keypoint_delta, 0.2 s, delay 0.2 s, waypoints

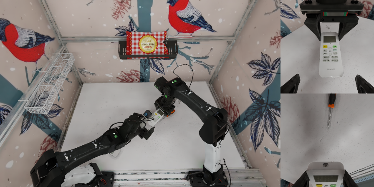R 129 713 452, -15 99 0, 68 11 -72, 55. L 40 688 370, 59 49 64, 68 12 -72, 93. Camera 884, 0 77 64, 100 0 0

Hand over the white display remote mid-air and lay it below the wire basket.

R500500500526503471472495528 L525520520500499502499498501
